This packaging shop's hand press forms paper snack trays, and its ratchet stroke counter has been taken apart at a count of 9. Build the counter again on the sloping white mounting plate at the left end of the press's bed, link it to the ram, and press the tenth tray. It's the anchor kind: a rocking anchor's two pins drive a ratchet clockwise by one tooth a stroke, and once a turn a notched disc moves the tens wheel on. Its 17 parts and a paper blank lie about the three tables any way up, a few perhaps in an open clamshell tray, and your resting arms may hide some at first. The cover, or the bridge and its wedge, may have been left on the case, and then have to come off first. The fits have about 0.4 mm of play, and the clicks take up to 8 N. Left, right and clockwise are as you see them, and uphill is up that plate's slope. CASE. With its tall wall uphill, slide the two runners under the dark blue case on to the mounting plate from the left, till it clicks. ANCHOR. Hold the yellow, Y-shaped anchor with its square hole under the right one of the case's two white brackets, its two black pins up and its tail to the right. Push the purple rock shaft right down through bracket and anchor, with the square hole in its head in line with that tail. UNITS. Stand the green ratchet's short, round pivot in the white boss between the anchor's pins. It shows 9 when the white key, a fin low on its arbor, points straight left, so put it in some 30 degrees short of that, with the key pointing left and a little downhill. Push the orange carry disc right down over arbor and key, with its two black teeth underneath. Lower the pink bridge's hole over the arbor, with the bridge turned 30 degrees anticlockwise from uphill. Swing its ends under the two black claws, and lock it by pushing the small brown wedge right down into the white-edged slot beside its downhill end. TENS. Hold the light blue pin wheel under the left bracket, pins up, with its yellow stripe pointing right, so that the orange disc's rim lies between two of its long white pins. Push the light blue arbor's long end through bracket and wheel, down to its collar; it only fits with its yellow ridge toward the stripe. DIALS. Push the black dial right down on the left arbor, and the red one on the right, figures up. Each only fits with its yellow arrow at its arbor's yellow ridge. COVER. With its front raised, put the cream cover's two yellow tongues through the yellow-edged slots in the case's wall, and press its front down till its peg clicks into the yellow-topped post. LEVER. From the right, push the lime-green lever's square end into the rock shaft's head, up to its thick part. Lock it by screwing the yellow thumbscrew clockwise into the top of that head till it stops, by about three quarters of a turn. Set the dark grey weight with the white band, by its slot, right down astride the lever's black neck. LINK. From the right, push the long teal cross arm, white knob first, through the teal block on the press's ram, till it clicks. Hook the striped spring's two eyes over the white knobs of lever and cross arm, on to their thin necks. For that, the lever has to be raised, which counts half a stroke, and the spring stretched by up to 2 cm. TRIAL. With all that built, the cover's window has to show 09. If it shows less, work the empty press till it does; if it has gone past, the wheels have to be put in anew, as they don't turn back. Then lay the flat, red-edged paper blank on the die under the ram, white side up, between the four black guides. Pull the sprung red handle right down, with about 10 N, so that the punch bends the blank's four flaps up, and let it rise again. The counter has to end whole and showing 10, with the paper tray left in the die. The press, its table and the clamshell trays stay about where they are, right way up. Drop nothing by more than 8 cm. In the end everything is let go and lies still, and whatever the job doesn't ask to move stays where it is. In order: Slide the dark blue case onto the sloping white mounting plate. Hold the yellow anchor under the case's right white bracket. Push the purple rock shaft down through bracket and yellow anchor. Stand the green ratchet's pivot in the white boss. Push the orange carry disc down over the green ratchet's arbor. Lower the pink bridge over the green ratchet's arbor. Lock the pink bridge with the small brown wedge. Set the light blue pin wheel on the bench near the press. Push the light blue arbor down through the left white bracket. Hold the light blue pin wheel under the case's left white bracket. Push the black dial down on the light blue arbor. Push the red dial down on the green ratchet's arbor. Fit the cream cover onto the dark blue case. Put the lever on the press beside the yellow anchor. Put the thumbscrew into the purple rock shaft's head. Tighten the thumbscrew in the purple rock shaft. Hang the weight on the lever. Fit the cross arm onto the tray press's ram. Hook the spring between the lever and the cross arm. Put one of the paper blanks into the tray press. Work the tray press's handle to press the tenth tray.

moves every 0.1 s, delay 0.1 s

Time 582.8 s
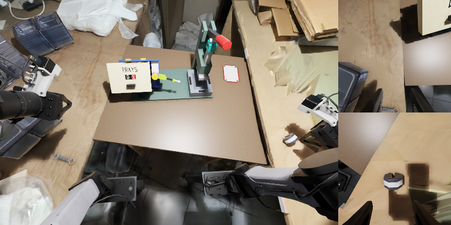C566 R615614279493599510583500555059 L422599300501587550598510482040

L507491496502495489500
L507492496502496490500
L507491497502496491500
L507490498503497492500
L506490499504498493500
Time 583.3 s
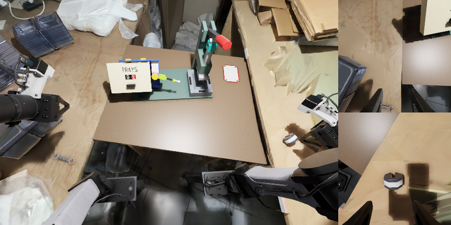C566 R615614279493599510583500555059 L421598297501586550599505489040

L504489501504499495500
L506490502504500495500
L507491503503501495500
L508491503503501495500
L508491503503501495500
L508491503503501495500
L508491503503501495500
